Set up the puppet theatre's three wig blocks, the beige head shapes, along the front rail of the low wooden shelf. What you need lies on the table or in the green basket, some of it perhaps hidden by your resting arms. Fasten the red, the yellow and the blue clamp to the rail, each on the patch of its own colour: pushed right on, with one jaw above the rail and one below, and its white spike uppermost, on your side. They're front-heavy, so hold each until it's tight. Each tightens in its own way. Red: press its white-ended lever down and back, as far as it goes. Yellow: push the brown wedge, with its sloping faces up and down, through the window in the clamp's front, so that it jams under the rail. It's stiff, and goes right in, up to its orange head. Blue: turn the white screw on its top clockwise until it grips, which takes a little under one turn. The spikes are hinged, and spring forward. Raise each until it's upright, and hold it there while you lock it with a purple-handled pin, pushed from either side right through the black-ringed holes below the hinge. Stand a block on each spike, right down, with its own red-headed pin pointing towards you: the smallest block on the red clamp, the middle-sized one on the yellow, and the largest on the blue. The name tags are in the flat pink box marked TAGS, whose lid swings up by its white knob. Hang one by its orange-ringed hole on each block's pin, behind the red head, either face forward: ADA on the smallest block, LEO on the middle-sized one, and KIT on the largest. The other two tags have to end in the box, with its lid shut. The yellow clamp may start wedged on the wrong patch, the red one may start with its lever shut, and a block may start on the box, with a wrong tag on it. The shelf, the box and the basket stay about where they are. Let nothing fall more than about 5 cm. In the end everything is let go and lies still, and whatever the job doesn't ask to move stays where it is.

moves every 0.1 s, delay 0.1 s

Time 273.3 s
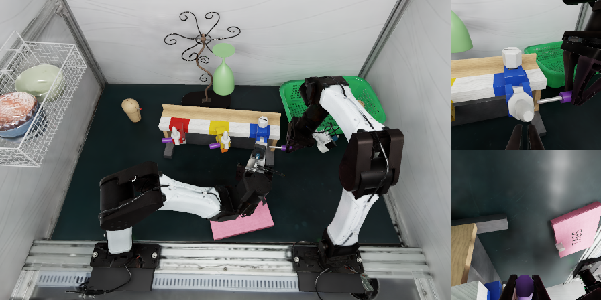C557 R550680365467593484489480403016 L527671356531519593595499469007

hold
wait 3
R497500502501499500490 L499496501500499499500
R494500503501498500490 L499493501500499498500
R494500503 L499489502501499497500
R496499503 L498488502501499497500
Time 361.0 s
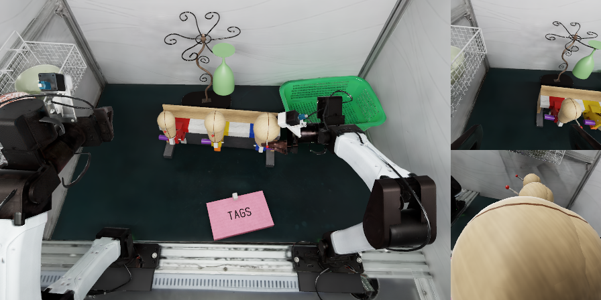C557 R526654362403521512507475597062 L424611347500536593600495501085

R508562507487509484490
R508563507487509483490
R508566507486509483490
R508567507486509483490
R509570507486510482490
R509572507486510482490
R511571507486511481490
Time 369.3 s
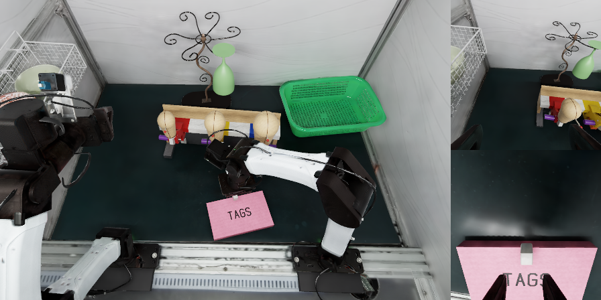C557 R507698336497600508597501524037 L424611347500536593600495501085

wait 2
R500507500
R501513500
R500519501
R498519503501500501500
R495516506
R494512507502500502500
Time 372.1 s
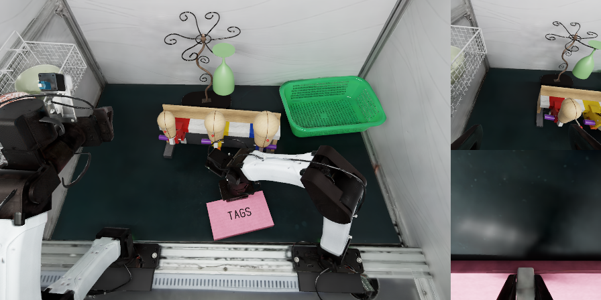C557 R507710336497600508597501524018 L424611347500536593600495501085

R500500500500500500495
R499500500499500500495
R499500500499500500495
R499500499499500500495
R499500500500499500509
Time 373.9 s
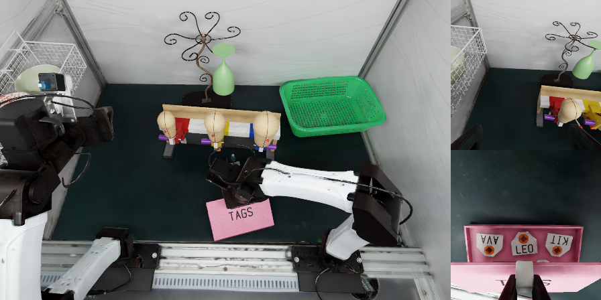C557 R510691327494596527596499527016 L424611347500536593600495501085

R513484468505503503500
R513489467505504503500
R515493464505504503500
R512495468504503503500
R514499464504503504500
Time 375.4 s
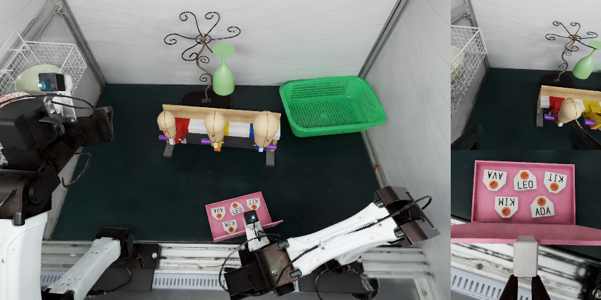C557 R519690290488587549596498528016 L424611347500536593600495501085

R505504496504504505500
R504503499505504504500
R504504500505503504500
R504504500506503503500
R505504500506503503500
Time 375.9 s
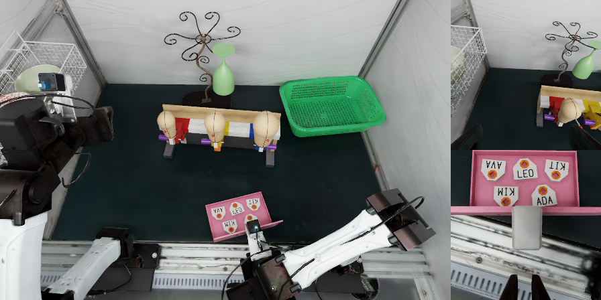C557 R519693286487586550597499526016 L424611347500536593600495501085

R504502501505502503500
R504500503505502503519
R503498506504502503519
R503498506504502503511
R503498506504501502500
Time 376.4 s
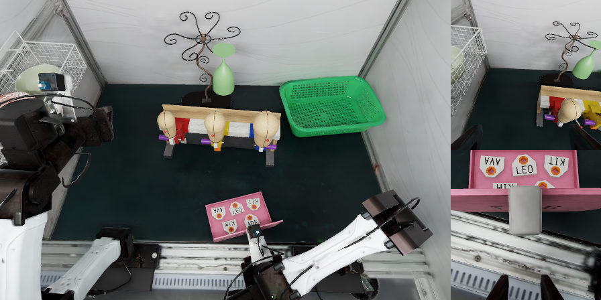C557 R520694285487585551597500525033 L424611347500536593600495501085

R503498506504501502500
R502498505503501502500
R501497504
R501497502
R501498501
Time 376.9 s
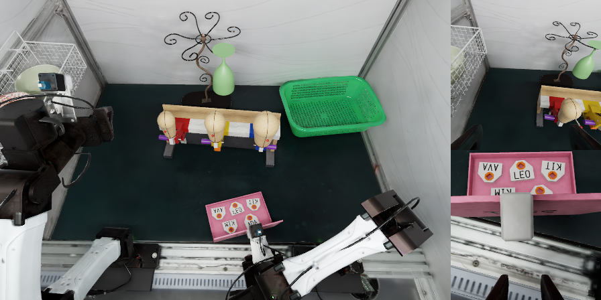C557 R520694286487583554597500524033 L424611347500536593600495501085

R501498500
hold
hold
hold
hold
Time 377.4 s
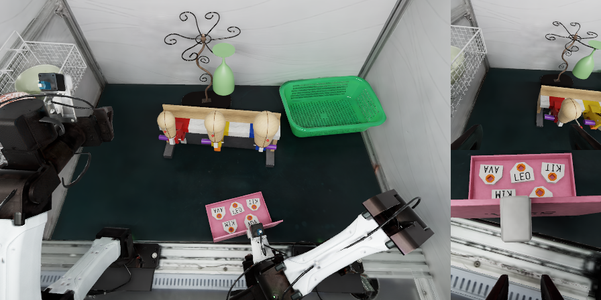C557 R520694286486583555597501523033 L424611347500536593600495501085

hold
hold
L510508507496502495494
L520517514492505490494
L538533522483508483488
L551547527475509477488
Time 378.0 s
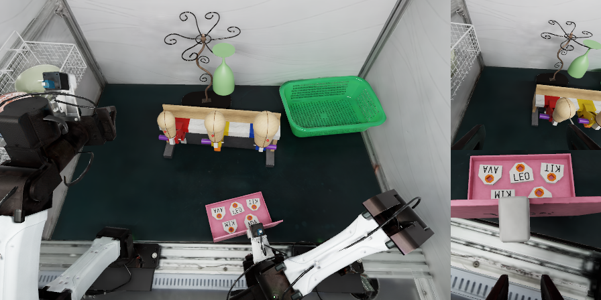C557 R520694286486583555597501523033 L428613349505538592600491498078

L563557522469508475488
L567561514465505476488
L568561500464502479488
L567562491463499482488
L564560480464497487490
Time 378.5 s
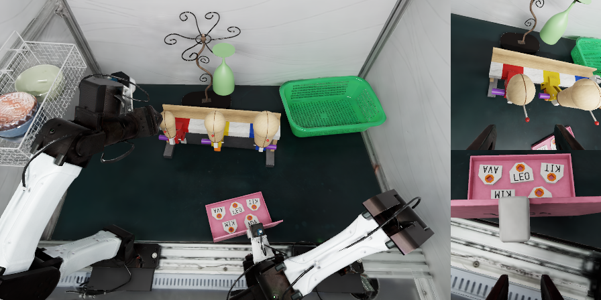C557 R520694286486583555597501523033 L454634357529567568594466494056

L562561473463495491494
R501489492501499500500 L558563465463493496500
R502478485 L554563459464492500500
R489456486497504510500 L547562451466490506500
R478442494493511520500 L542562446468489510500
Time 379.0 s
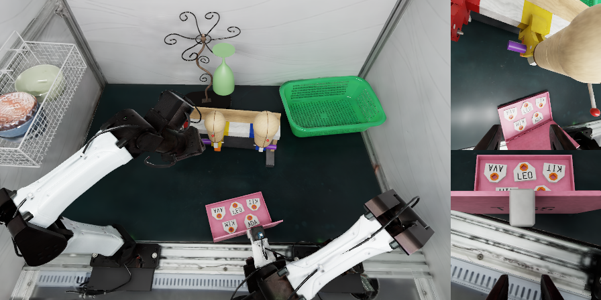C557 R520690283484582554597502526033 L481655346535587535591459509049

R483438522497515527500 L536562441470488514500
R492439545503517531500 L531562439473487518500
R516458565517515524500 L526563441477486522500
R533473573528512516500 L523565443480485525500
R548490574538509507500 L524558480486487520500
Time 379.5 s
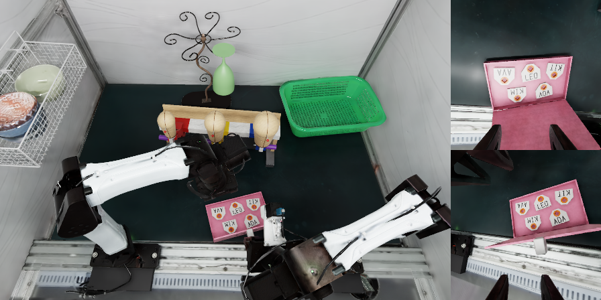C557 R518668293465574558593535511033 L499680323516598507595483525049

R552493572543507503500 L526550515492488514500
R546492560541505502500 L517542531496491508500
R538489548538504501500 L509539529498494505500
R520487528527502501500 L499525512499498504500
R508488516518501500500 L496514503499500504500
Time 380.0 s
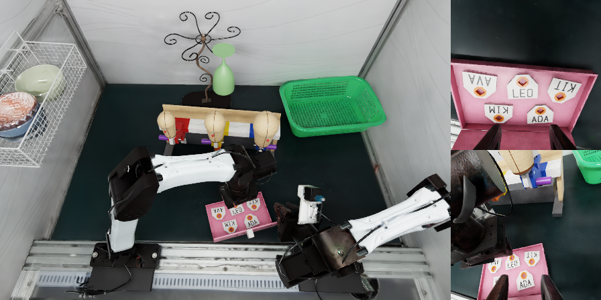C557 R538669315469542585593532518033 L510699327504600500593496537049

R501489507510501501500 L493508498498501505500
R500493505507501501500 L490507496498501506500
R500496504505501500500 L489507496498501506500
R500497503504501500500 L489507496497501506500
R500499502503501500500 L489507496497501506500
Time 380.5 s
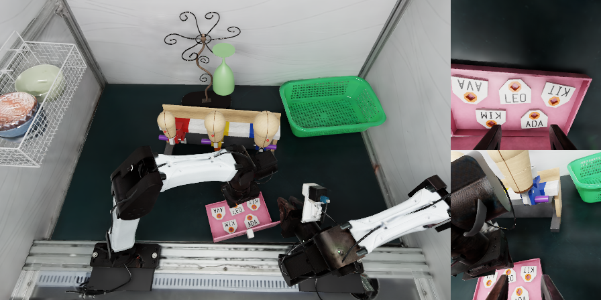C557 R540666318469533589593531521033 L512700328505600501593495537049

L489506496498500506500
L491504497498500504500
L494501498
L496501499
L498501500
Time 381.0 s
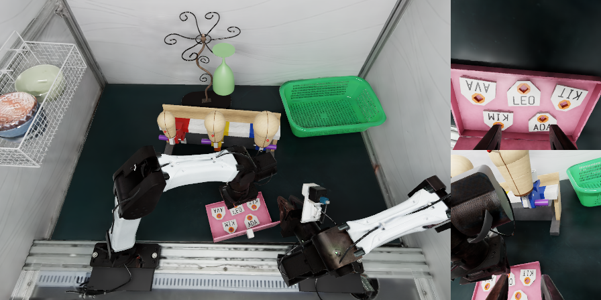C557 R540666318469531590593530521033 L509701327501600499593500536049

hold
hold
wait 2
L500507500
L500515499
L501522499501500500500
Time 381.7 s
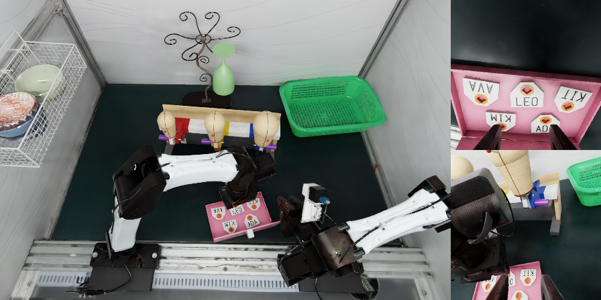C557 R540666318469531590593530521033 L508702327499600498593501536049

L505523501
L508520503503500497500
L510512504503500497500
L510509504503500497500
L509508504502500498500
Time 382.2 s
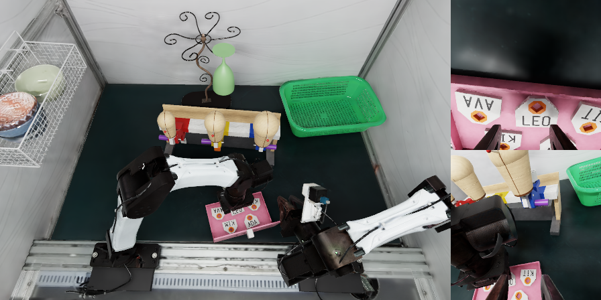C557 R540666318469531590593530521033 L507710326497600497593504536049

L508506503
L507506502
L506505502501500500500
L506503502502500499507
L506502502502500499507
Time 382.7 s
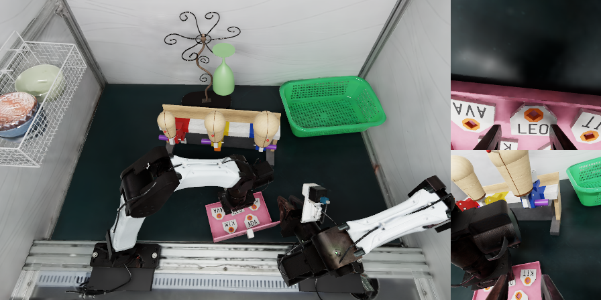C557 R540666318469531590593530521033 L507713326497600497593504536050

L507499502502500498505
L507498503
L507498503
L506498503
L506498502
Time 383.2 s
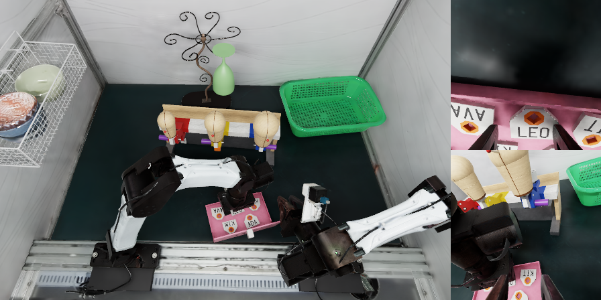C557 R540666318469531590593530521034 L507713326497600497593504536055

L505499502
L504501502501500500500
L502505501
L500507500499500502500
L499507499
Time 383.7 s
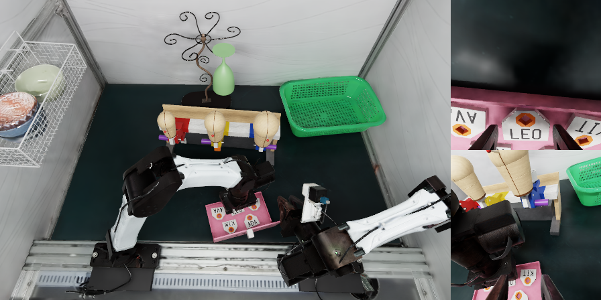C557 R540666318469531590593530521034 L509713327498600499593503536055

L499504499
L499502499
L498502499499500501495
L498502498499500501495
L498502498499500501492
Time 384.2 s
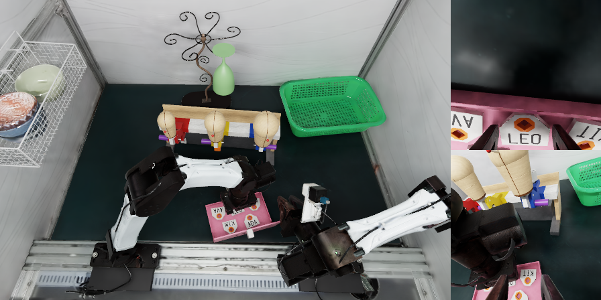C557 R540666318469531590593530521034 L509714328497600498593503536052

L497502498499500502492
L497502498499500502492
L497502498499500502492
L497502498499500502495
L496502498499500502495
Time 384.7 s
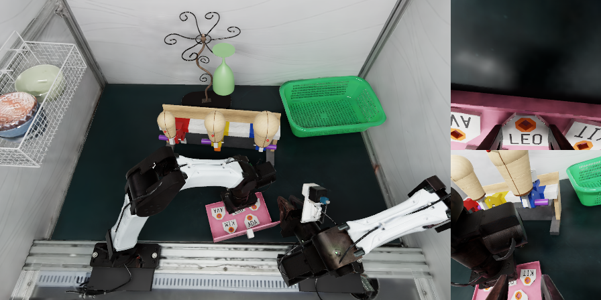C557 R540666318470531590593530521034 L509714328497600498593503536045

L496502498499500501506
L497502498
L497502498
L497502498
L497502498
L497502498
L497502498
L497502498
L497495498
L497488498
L496474498
L496460498
R496502500495503505500 L491437500510506498500
R492505500491506509500 L489417504521512494500
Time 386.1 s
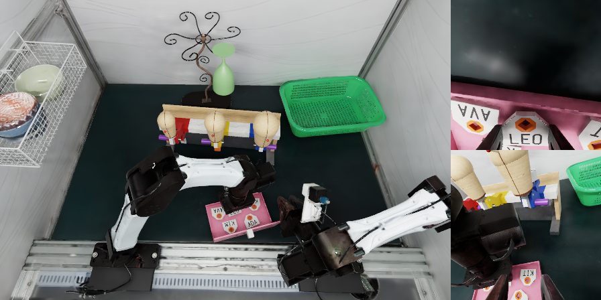C557 R540666318470531590593530521034 L506712326491599496593510536045

R480508500483510519500 L477402506531518492500
R469508499477512528500 L467399507537522493500
R454504501473513537500 L460407515543522496500
R443500502471511542500 L460414523547521498500
R437496511474503543500 L471417535551519499500
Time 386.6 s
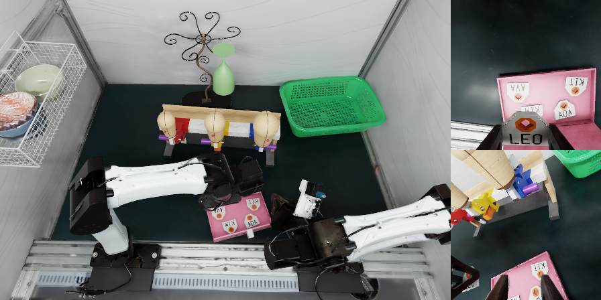C557 R535670321478544587585553495034 L495682326501595530599495514045

R433492517478495543500 L481417543554516499500
R441483525492482536500 L495414552557511501500
R448473527506472531500 L504411556558506501500
R461457525524466524500 L508422555549501500500
R469441521538465520500 L505435551539498498500
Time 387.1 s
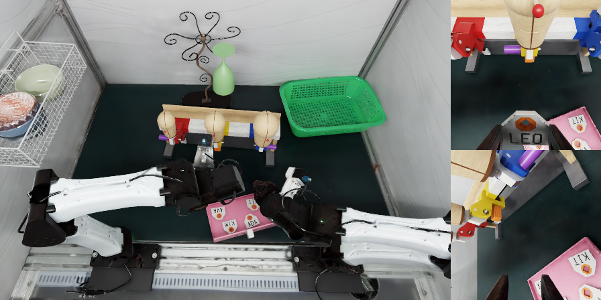C557 R524675333461549578561577482034 L488660339506565576600502490045

R476435512542469515500 L502448535527497494500
R482433505542475512500 L501457523519497492500
R484441498533481510500 L502461511513499490500
R486453495523487509500 L501464508511498489500
R488463494515491508500 L499467506509498489500
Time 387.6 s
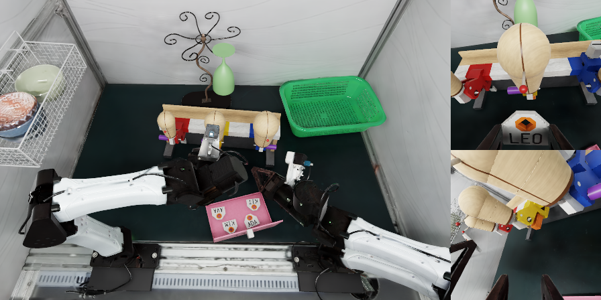C557 R521665339438518577554581524034 L490654348505547588599509490045

R492470495511494507500 L498469505508498489500
R494474497509496507500 L499473504507498489500
R495476498508497507500 L500481504505498492500
R496478498507498507500 L502490503503499495500
R498483499505499506500 L503496502
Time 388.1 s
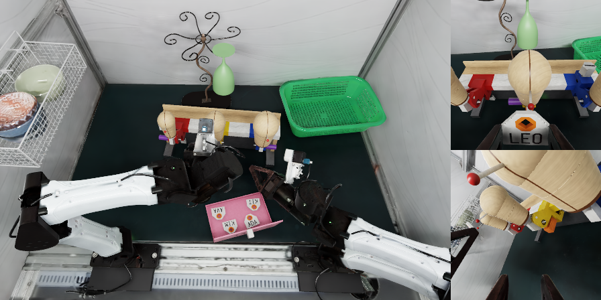C557 R519660338434511575551580533034 L489646349507540591600501492045

R499488499503499504500 L503498501
R500494499 L502500500
hold
hold
R500502500
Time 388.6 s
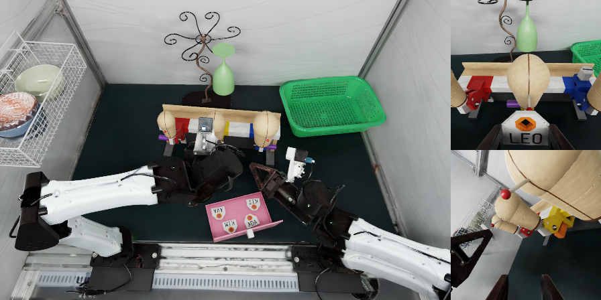C557 R519656338433505574546581537034 L489646350508539592600500492045

R500502501
R500502501
R500502501
R500502500
R500502500
R500502500
R500502500
R500502500
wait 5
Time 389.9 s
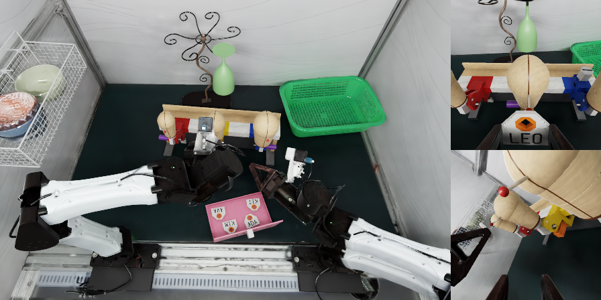C557 R519657338433505574547580537034 L490645350508539592600499492045

L502502501
L503502503499499501500
L502502505
L501502506499498501500
L499502504
L500501502
hold
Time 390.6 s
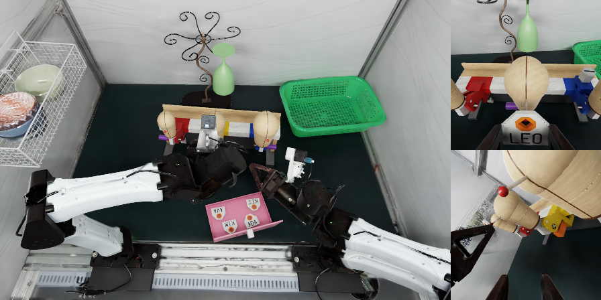C557 R519657338433506574547581537034 L491646352506540592600500493045

hold
hold
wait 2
L499502501
L500502503
L500502504499499501500
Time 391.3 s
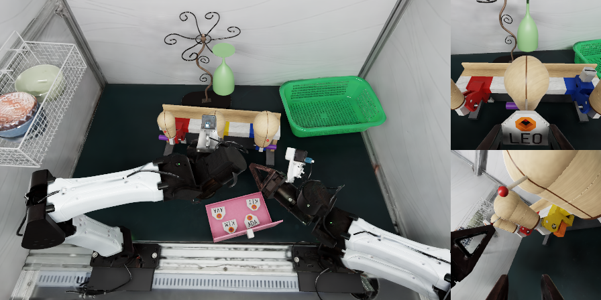C557 R519657338433506574547581536034 L490646352506540591600501494045

L501503504
L501503504500499501500
L500503504
L500503505500498501500
L501503506
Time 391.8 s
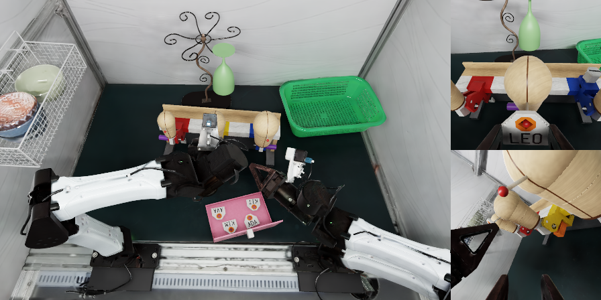C557 R519657338433506574547581536034 L490647353504541591600502495045

L502502504
L501500502
L501498501
L501498501
L501498501
L501498501
L501498501
hold
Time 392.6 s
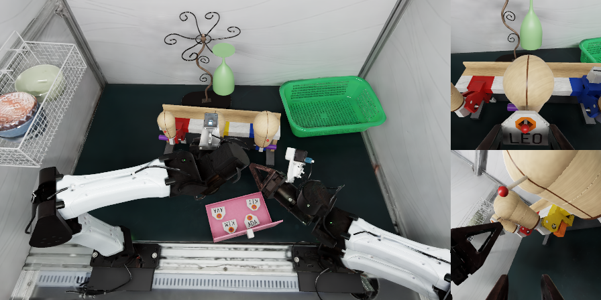C557 R519657338433506574547581536034 L491648355502542591600503496045

hold
hold
hold
hold
R497509501498500494515
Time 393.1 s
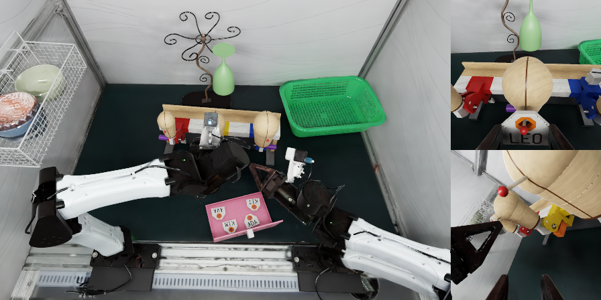C557 R519657338433506574547581536034 L491648355502541591600502497045

R494518501497499487515
R491534500494497476509 L499503502499499502500
R490543499493496468500 L498505504499499502500
R493551494492493461500 L499505504499499502517
R498557491491491457500 L499505502499499502517
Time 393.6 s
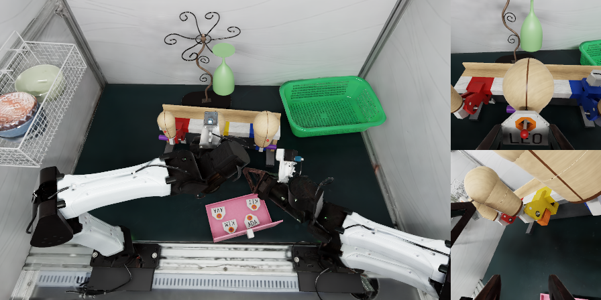C557 R516667339435526571563571531048 L491648356501541591600502497048

R506558487491490455500 L501505500499500502511
R511558484490489454500 L501504500
R516551482489488456500 L500499488
R521546483488488457500 L499494477
R524538485486490461500 L484498468491503497500
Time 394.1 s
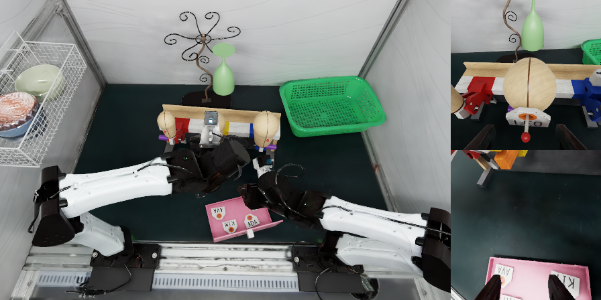C557 R516689334452568555588535532048 L491648355501542591600503498061

R525532485484491463500 L468504464484506493500
R523525486482494468500 L454515467478513487500
R522520487480497472500 L451525468473520481500
R519514490480501478500 L470531471476528479500
R517510492480504482500 L497527472481537477500
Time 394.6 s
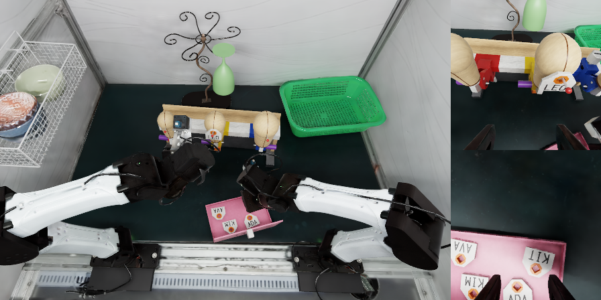C557 R520699331480591535594508534048 L476649346518557580598486489061

R514506494481507486500 L522515475492544476500
R511504495481509489500 L532501479501547475500
R510503495483509491500 L534488481508543478500
R509503494484509492500 L531479482512538480500
R509502493486509493500 L527480484511528486500
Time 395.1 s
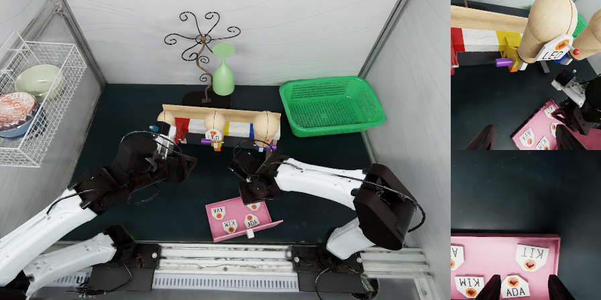C557 R521701333493598517597503525048 L474655341559554560581459458061

R508501494487509493500 L520486487508519491500
R507501495488508494500 L515492489505513494500
R507500496489508494500 L509496492503508496500
R508501494491506495500 L506499494502505497500
R508500493493504495500 L504499495502504498500
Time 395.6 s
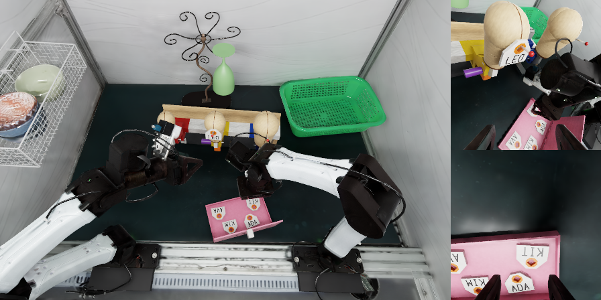C557 R521701334497600506599502515048 L479651338573545551568455442061

R508500492495502496500 L503499497502503498500
R508500493496501496500 L503499498
R507500494496501496500 L502499499
R508500494496501496500
R506501495497501497500
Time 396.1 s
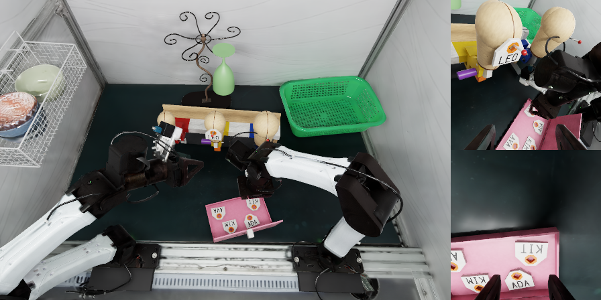C557 R521701333498600503599502514048 L480651337576543550565455439061

R505501497498501498500
R503501499
hold
hold
hold
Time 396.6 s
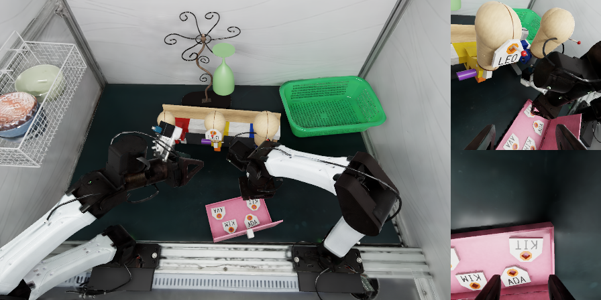C557 R523701332501600501599499513048 L480651338576542550565455439061

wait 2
R500507500
R500515499
R501522499
R502526498
R501524498
R499516500
